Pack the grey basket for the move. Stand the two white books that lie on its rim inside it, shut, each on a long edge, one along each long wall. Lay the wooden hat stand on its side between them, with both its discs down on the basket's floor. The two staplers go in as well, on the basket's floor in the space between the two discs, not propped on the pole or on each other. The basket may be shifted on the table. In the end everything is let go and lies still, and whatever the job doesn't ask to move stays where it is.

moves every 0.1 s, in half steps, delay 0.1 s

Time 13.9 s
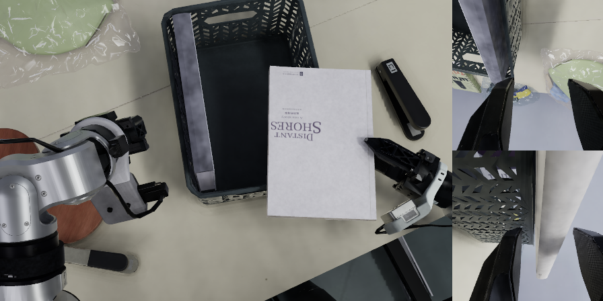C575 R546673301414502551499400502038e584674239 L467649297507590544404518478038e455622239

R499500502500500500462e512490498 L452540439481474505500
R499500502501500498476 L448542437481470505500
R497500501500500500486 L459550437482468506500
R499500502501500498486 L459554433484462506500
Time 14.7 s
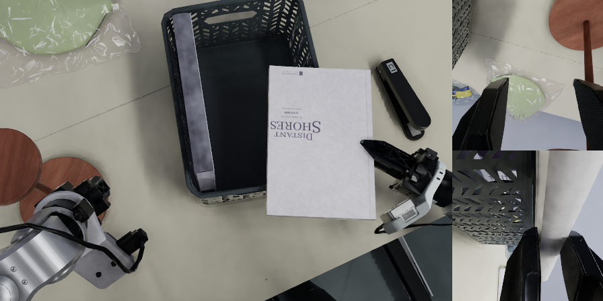C575 R546672302414503550498400502015e586672239 L455656278493592539421519441048e445624217

R506428518502502475490 L471562445493456512509
R496414526502502475490 L471562449493458512506
R492420525502504484490 L476554460492466510500
R480420528504504484490 L476554458494464510507
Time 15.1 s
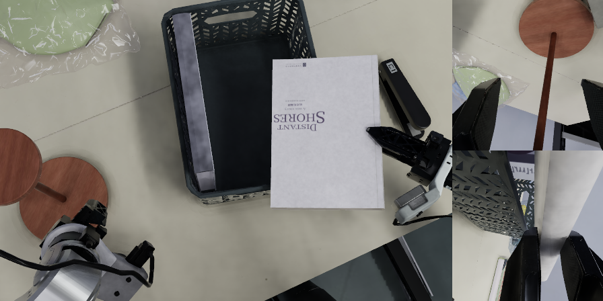C575 R547665305416522550477403503015e593664241 L452662271480591537438517424058e444624209

R470424535506504476490 L474560452493460512506
R475440529505504483490 L478550460494470510500
R471452527504504484490 L480552464494468510506
R471464529503504482490 L479556461494466510506
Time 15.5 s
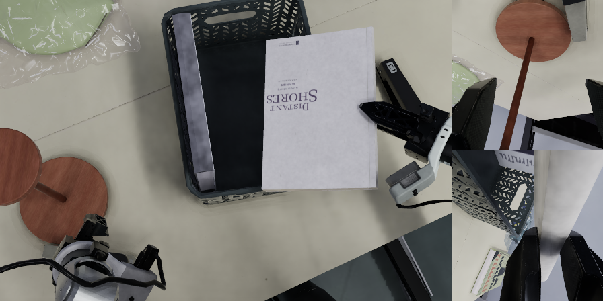C575 R542656309422535551460408502015e596654248 L451668266471589534453517413065e444625207

R472462530505502483490 L483554463492470510500
R480472522504502491490 L484548470492476508500
R486482518503502493490 L486546477491482507500
R489480517505502493490 L488548478491484507500
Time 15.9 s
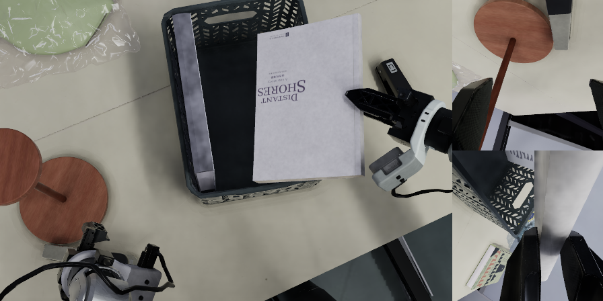C575 R538654313427546551448415502015e595648254 L450675263464588529467518407069e443627209

R489478515506502496490 L488542478491486507500
R492480514504502500490 L490538478491488505500
R492478514504502500490 L490534478490490504500
R492476514504500500490 L492534477490492504500
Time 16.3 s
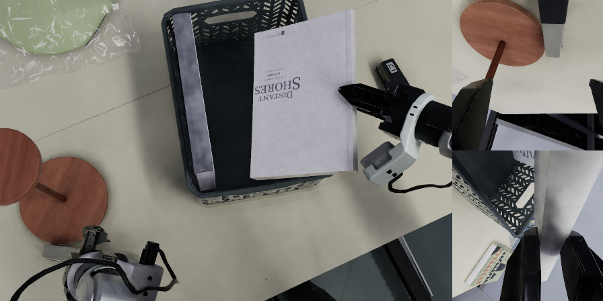C575 R536654314430550551442419501015e595645256 L449679262461588527475518405069e443630211

R494476515504502500490 L492534477490492504500
R495476513506502502490 L494534478490494504500
R496478509505502504490 L495526481490496504500
R498476510506502507490 L494522482490498504500
